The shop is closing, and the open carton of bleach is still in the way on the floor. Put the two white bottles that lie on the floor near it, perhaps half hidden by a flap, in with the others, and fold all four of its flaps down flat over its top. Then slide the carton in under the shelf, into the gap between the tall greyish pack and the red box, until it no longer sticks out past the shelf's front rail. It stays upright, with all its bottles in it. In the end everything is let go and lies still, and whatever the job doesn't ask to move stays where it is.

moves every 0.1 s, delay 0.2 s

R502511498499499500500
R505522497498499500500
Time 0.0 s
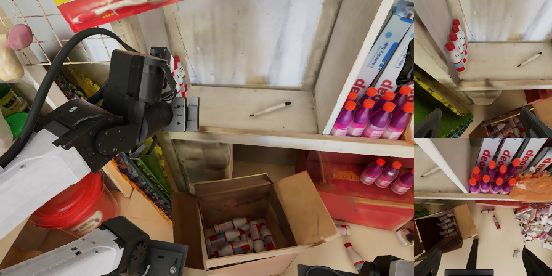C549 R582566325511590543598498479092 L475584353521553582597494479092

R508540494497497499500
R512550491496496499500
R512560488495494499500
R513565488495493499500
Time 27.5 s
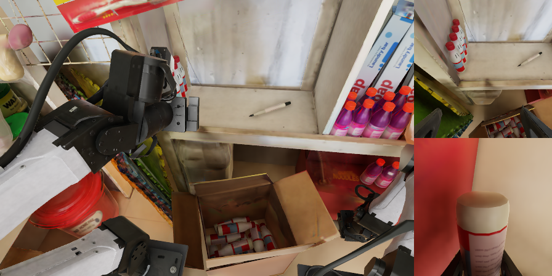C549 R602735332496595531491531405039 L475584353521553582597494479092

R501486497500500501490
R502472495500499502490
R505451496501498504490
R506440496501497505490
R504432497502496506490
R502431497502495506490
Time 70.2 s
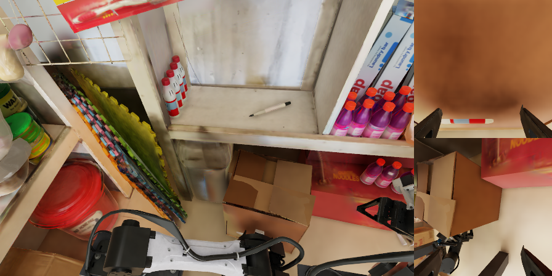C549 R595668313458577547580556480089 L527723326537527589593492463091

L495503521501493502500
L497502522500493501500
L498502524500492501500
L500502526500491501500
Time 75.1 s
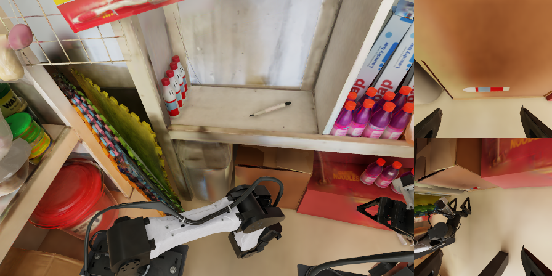C549 R595668313458577547580556480089 L529723356523541588597495477091

L503489485494501491500
L509490495496500492500
L513491500497500493500
L514491501498500494500
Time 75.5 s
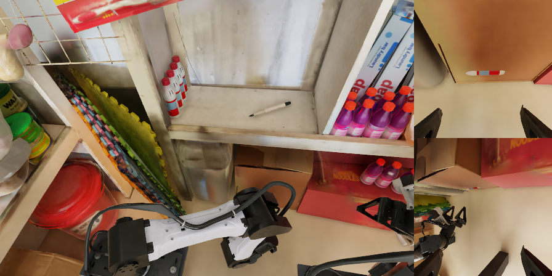C549 R595668313458577547580556480089 L524720344528546584596488474091

L513492501498500495500
L511493501498501496500
L509494501499501497500
L505497500
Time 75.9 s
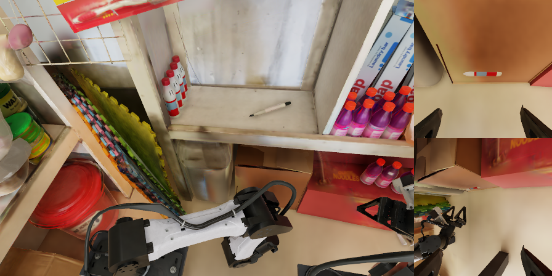C549 R595668313458577547580556480089 L526719345530545584595484475091

hold
hold
hold
hold
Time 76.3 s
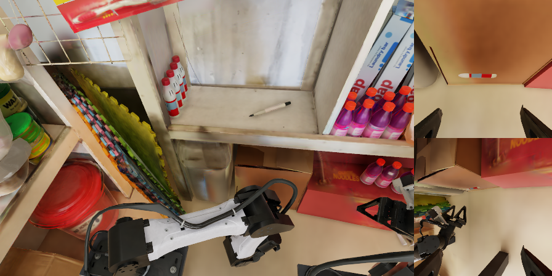C549 R595668313458577547580556480089 L528718345531545583595482474091

hold
hold
hold
hold
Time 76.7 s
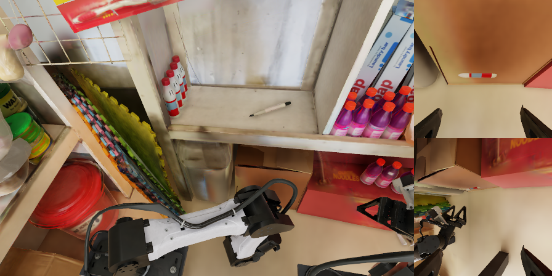C549 R595668313458577547580556480089 L528718345531546583595482474091

hold
hold
hold
hold
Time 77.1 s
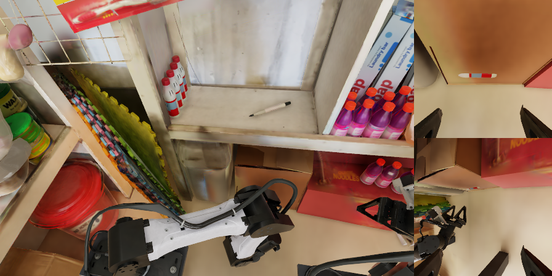C549 R595668313458577547580556480089 L528718345531545583595482474091

hold
hold
hold
hold
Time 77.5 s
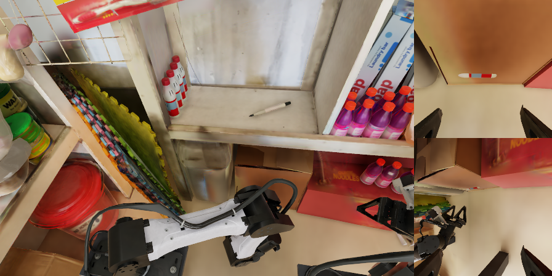C549 R595668313458577547580556480089 L528718345531545583595482474091

done
